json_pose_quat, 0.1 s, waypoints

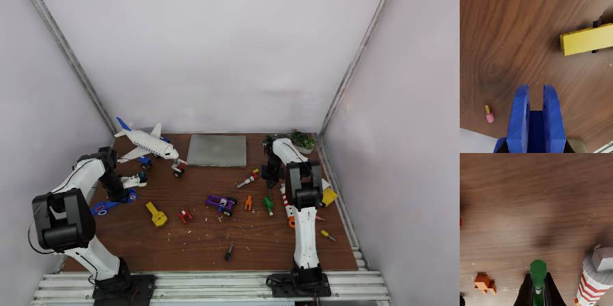R 387 -244 39, -22 3 -98, -12 -99 0, 12. L 303 369 88, 0 0 -100, -87 -49 0, 30. Camera -120 -53 896, 63 -1 -78, -1 -100 1
{"right": {"position": [0.387, -0.244, 0.039], "rotation": [0.007, -0.992, 0.060, 0.111], "gripper": 0.012}, "left": {"position": [0.303, 0.369, 0.088], "rotation": [0.001, -0.863, 0.505, -0.001], "gripper": 0.030}}

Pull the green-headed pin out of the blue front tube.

{"right": {"position": [0.382, -0.230, 0.064], "rotation": [0.003, -0.995, -0.009, 0.100], "gripper": 0.000}, "left": {"position": [0.302, 0.369, 0.087], "rotation": [-0.001, -0.863, 0.506, -0.002], "gripper": 0.016}}
